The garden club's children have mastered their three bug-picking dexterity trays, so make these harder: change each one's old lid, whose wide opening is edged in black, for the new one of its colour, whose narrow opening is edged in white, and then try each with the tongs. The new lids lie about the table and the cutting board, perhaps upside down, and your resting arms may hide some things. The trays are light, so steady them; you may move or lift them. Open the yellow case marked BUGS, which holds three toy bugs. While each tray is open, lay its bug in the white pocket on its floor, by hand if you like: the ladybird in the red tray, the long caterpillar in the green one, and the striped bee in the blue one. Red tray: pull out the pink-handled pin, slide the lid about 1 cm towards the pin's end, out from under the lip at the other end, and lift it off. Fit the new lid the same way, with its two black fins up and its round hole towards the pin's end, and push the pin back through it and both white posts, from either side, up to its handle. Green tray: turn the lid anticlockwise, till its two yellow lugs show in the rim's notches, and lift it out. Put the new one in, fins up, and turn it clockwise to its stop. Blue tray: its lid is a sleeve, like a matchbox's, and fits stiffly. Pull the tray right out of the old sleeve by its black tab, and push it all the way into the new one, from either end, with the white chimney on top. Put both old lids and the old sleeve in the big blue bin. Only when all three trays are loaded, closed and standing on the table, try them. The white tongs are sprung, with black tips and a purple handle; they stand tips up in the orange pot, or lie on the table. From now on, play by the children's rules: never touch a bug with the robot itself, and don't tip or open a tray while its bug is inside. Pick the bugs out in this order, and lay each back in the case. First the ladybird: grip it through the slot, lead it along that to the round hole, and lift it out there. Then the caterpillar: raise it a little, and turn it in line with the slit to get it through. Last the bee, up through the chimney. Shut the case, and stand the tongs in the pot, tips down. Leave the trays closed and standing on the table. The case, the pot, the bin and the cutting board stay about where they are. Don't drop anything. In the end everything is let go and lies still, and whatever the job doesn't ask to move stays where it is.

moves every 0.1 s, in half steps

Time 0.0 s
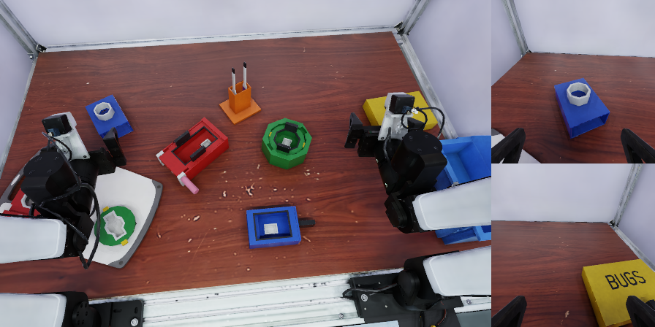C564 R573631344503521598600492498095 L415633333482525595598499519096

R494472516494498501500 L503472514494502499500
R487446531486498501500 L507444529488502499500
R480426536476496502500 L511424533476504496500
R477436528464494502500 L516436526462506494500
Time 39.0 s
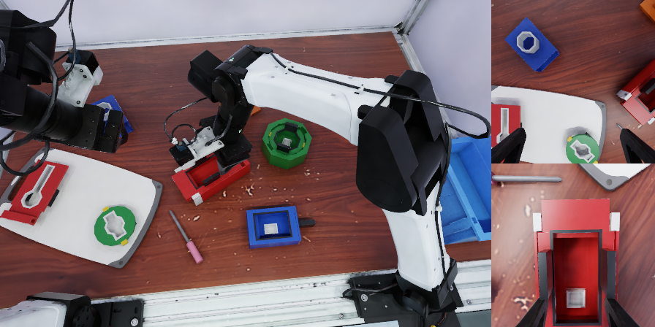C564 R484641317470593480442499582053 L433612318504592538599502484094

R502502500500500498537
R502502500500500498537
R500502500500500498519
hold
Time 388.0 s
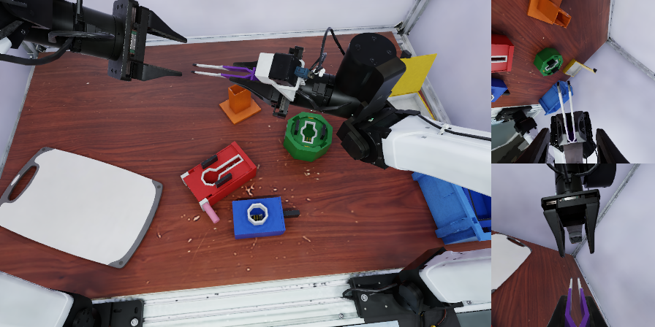C564 R495585330403496526524446581015 L474583337576557531520434573047

L493492489508504503500
L497502492
L497502492
L497502492
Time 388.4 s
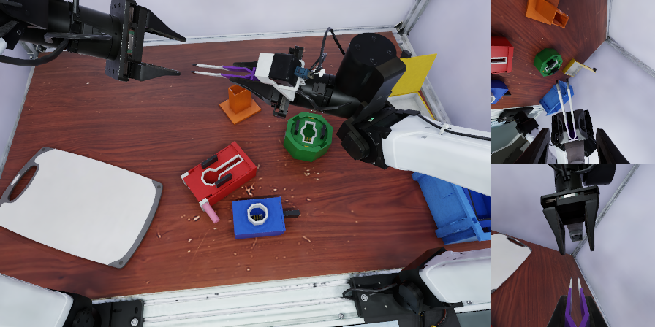C564 R495585330403496526524446581015 L474583337576557531521433572047

L497500492
L497498494
L499496494
L498492496
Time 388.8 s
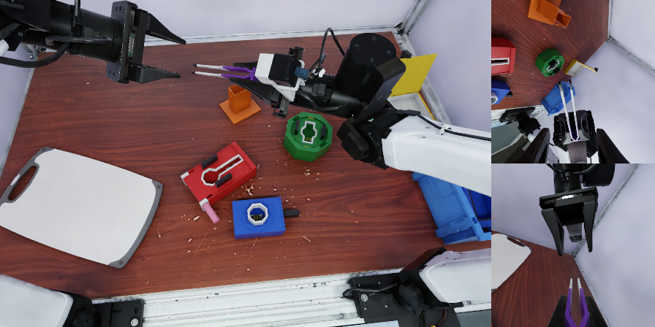C564 R495585330403496526524446581015 L474584336576558531522433571047

L498492496
L498496498
hold
hold
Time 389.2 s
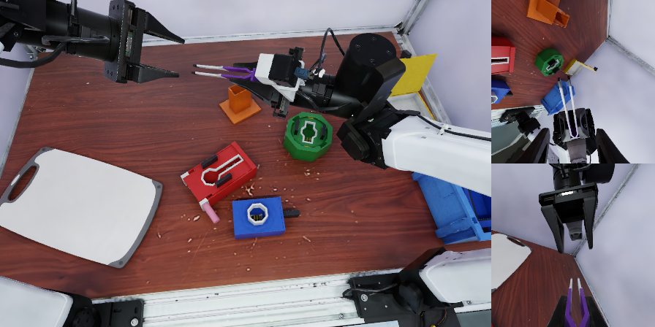C564 R495585330403496526524446581015 L474583336576558531522433571047

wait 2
R493484507490502497490 L490496499505502507500
R487466513482504496490 L482492498511502511500
R476458520470508495490 L451500491525504529500
R469454525460514494490 L427506487540506546500
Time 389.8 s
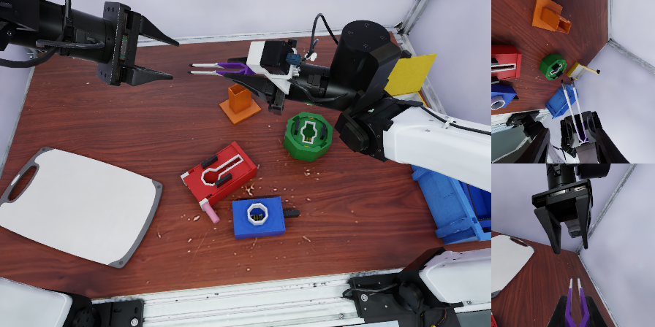C564 R492583331404502526522452585015 L470583335572561534527431567047

R465480527443524488490 L398524472548512565500
R463506529428530481490 L381548464550518579500
R466538523416540474490 L372568457545524591500
R472564519409546467490 L366576455541530598500
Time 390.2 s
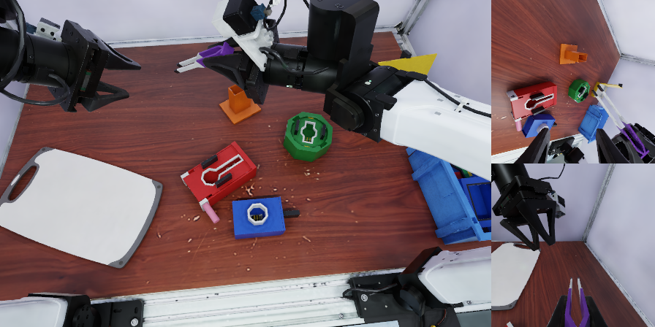C564 R484580333408518534529477593015 L452589328551573546556432547047

R487590505408554459490 L369576447532536602500
R501602494410558453490 L367576443526540605500
R522606478419564446490 L374574437516542602500
R540608466427568441490 L378572434510544601500
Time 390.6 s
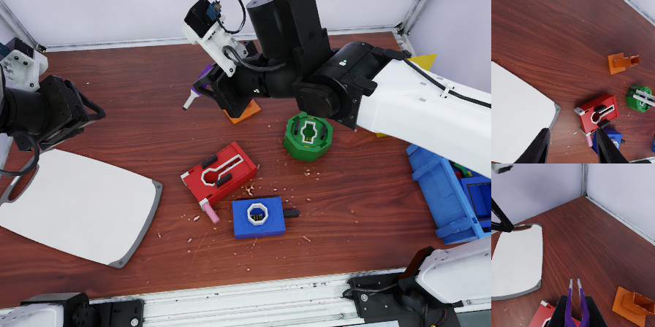C564 R481593330425554539550506587015 L433602316521585548588462528047

R558608458440570436490 L393558443503540589500
R573608453452570435490 L408548453498536578500
R574600463469558445490 L438524480499526552500
R569590475482546456490 L462510496501516532500
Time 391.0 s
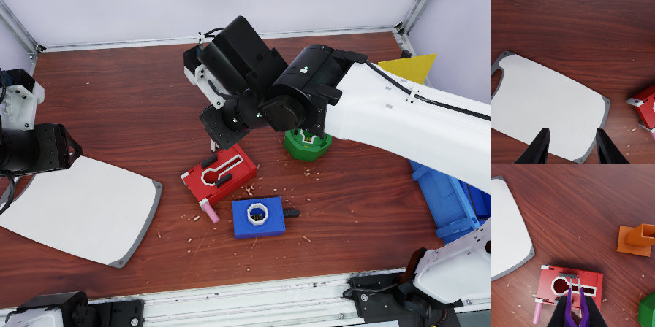C564 R487609321456581539572506569015 L422609307501589546599493513047

R551554495493532473515 L479500510502508518500
R534530503498522484516 L489500511503504510500
R517510508501514492512 L493498511503502506500
R509502507502510496500 L495500510
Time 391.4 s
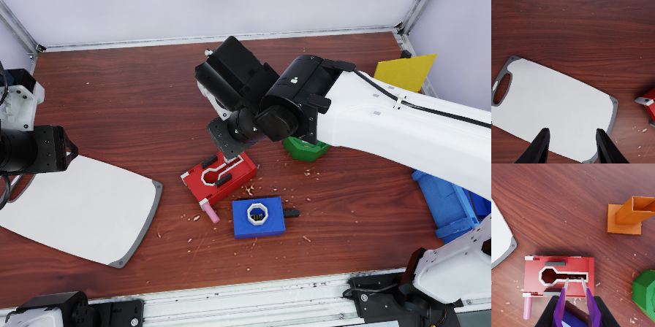C564 R491614320467586540578501562030 L420609307498589546600498509047

R506502505502506498500 L495498510
R504500504 L497500506
R504502504 L500500504
R502502502
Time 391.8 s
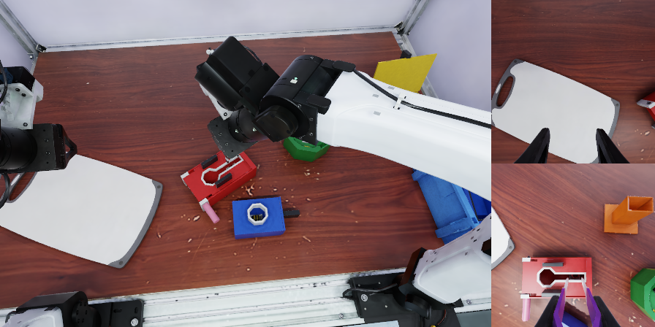C564 R492614321468585541580500560030 L420609308497588547600499509047

hold
hold
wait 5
R500506500
R500512500
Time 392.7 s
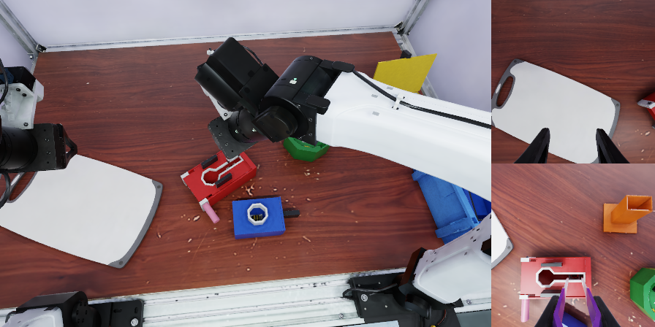C564 R492615321469586541580500560030 L420609308497588547600499509047

R500512500
R496510502500502502500
R494508503
R493508505
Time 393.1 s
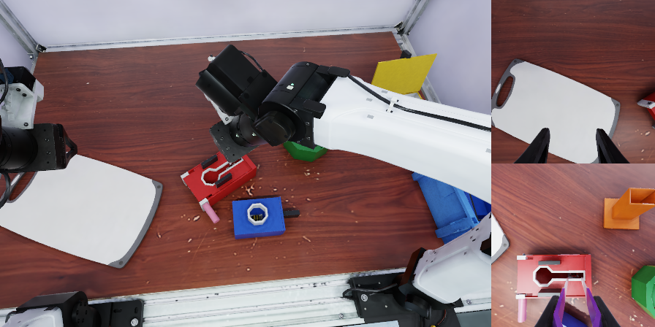C564 R493618320471587541580499560030 L420609308497588547600499509047

R494504503
R493498505
R493494505
R493494505
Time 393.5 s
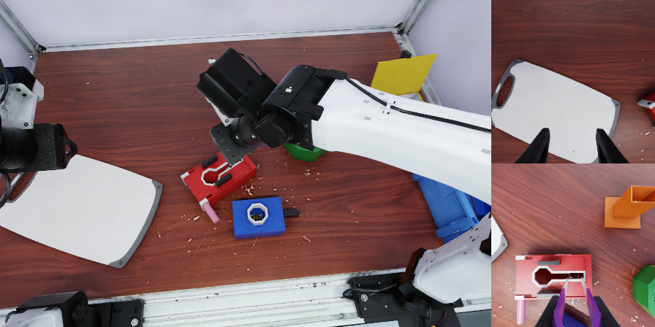C564 R493619320470586541580500559030 L420609308497588547600499509047

R494494503
R496496504
R498496502
hold
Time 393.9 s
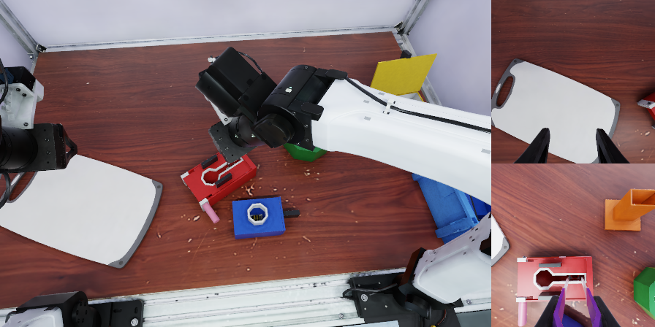C564 R492618321469586541581500559030 L420609308497588547600499510047

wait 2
R500504500
R498508500
R498512500
R498514502
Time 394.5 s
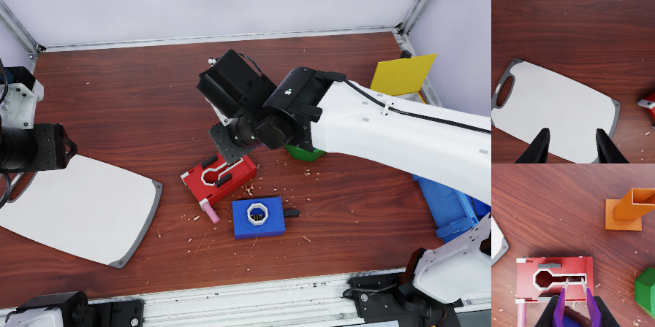C564 R492619321469586541581500559030 L420609308497588547600499510047

R498512502
R498508502
R498504502
hold
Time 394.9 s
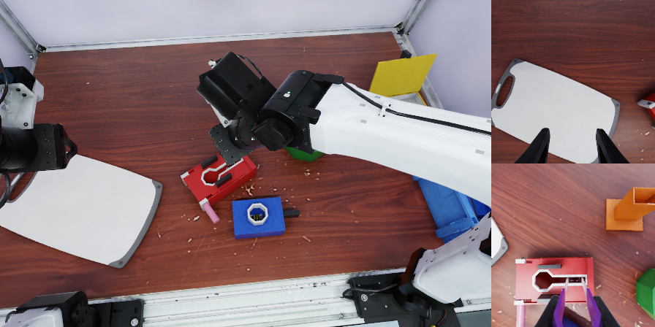C564 R492620321469586542581500559030 L420609308497588547600499510047

hold
hold
hold
hold
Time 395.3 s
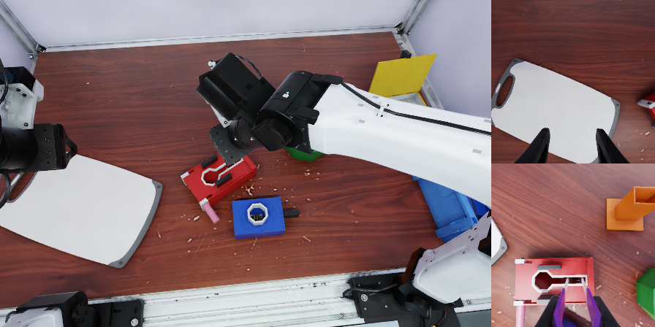C564 R492620321469586541581500559030 L420609308497588547600499510047

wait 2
R500512498
R500522498
R500526498
R498522500
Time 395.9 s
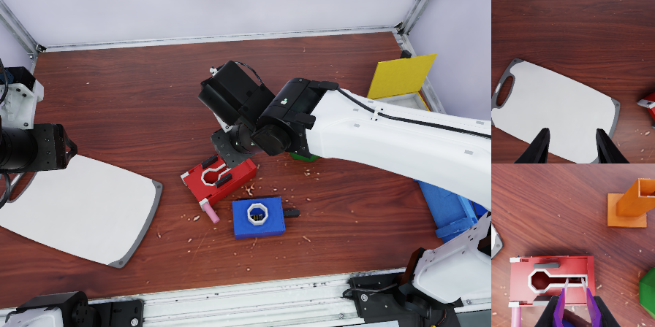C564 R493624321470586541581500559030 L420609308497588547600499510047

R496516502
R496514502
R496514502
R496514502
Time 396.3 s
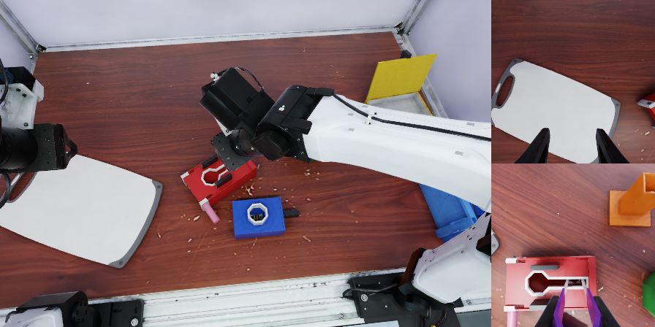C564 R492627321470586541581500559030 L420609308497588547600499510047

R496516500
R498510500
R498504500
hold
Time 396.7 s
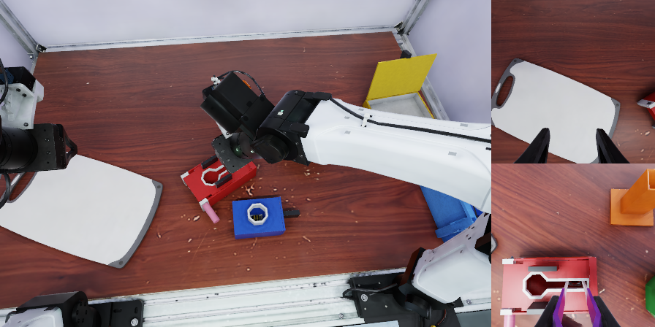C564 R492628321470586541581500559030 L420609308497588547600499510047

hold
hold
R498500500500500500489
R498500500500500500489
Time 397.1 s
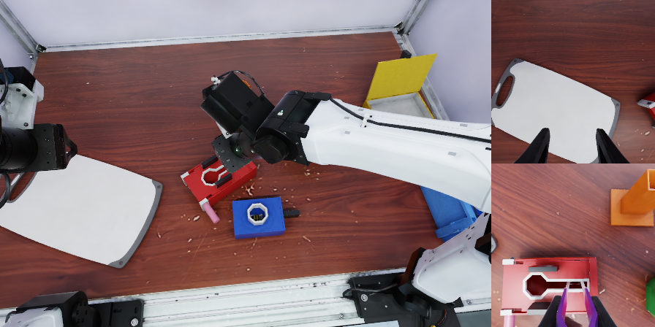C564 R492628321470586542581500559025 L420609308497588547600499510047

R498500500500500500493
hold
hold
hold
R498500500500500500506
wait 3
R500494500
R500488500
R500482500
R500478500
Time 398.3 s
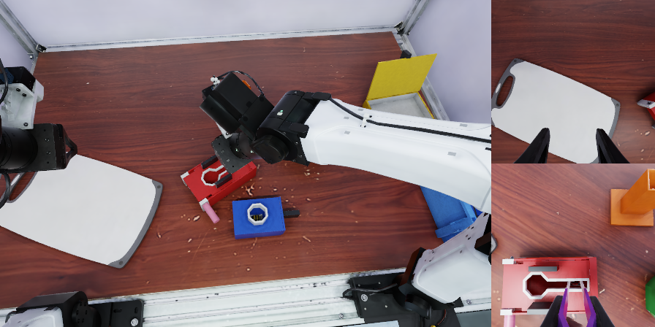C564 R492628321470586541581500559023 L420609308497588547600499510047

R500478500
R500480500
R500484500
R500484500
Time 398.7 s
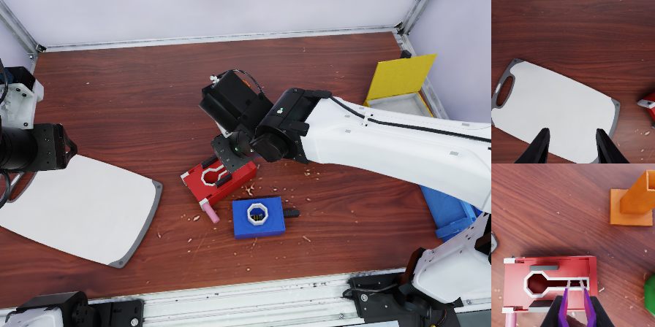C564 R492628320470586541581500559024 L420609308497588547600499510047

R500484502
R498484502
R498486502
R500490502
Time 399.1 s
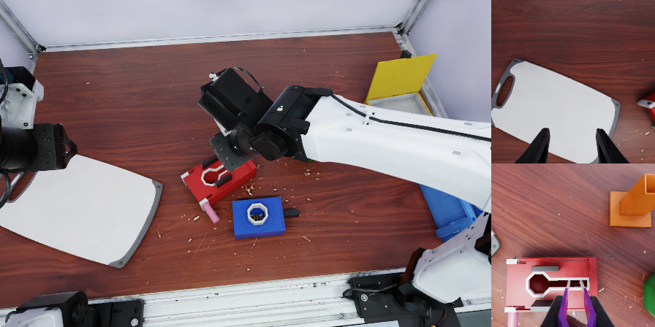C564 R492626321470586541581500559024 L420609308497588547600499510047

R502494500
R502494500
R502494500
R500494502
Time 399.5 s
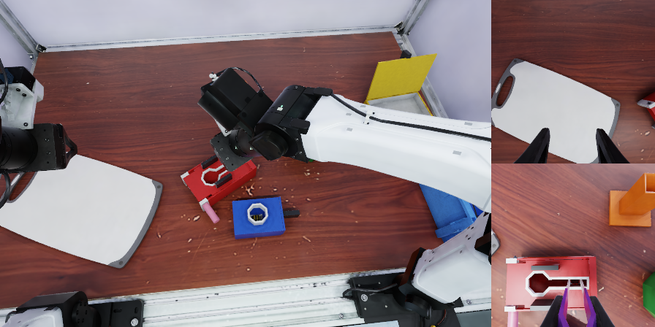C564 R492626321470586541581500559024 L420609308497588547600499510047

R500494502
R500494502
R500494500
R500494502
R500494500
R500496502
R492494495
R487494489
R478494482
R470500475
R470504475
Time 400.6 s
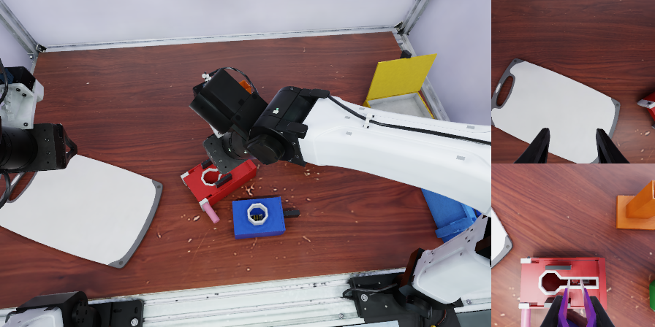C564 R488623318467585541580502560024 L420609308497588547600499510047

R472512477
R485520486501504494500
R483524488501504494500
R483522492501504494500
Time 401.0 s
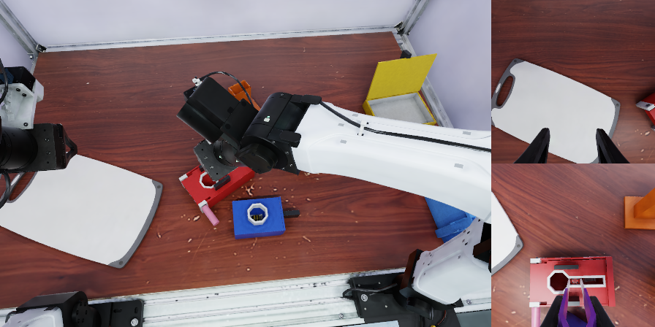C564 R485622315467585542580502560024 L420609308497588547600499510047

R481522492501504494500
R484522494499504494500
R487522493
R487522493
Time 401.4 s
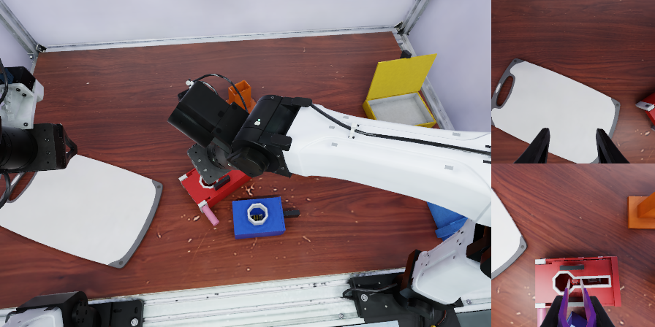C564 R483622313467585542580502559024 L420609308497588547600499510047

R483522490
R481524490
R485524492
R490524497
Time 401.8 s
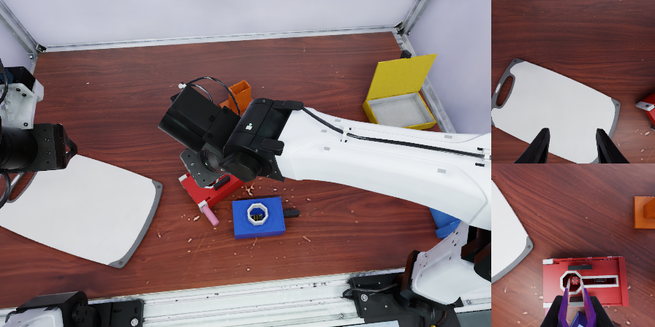C564 R480622311467585541580503560024 L420609308497588547600499510047

R498526502501502494500
R500528502501502494500
R500528502501502492500
R500528502501502492500
R500526502501502494500
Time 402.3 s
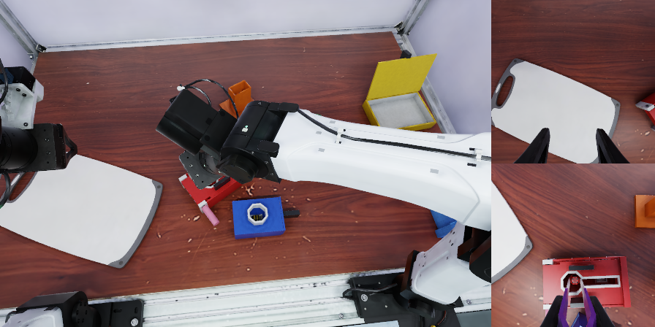C564 R480624311468585542581501559024 L420609308497588547600499510047

R502518502
R502506502
R502504500
R502504498
R502504498
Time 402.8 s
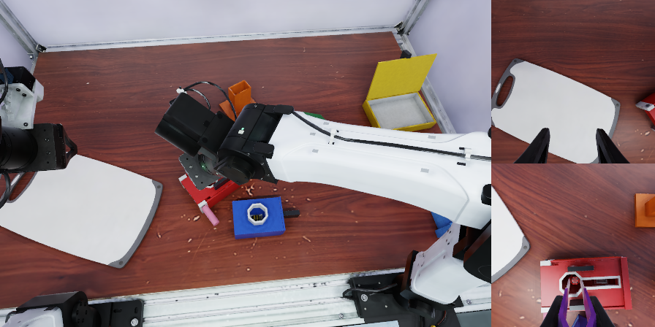C564 R480625312469585542581500559024 L420609308497588547600499510047

R502504498
hold
hold
hold
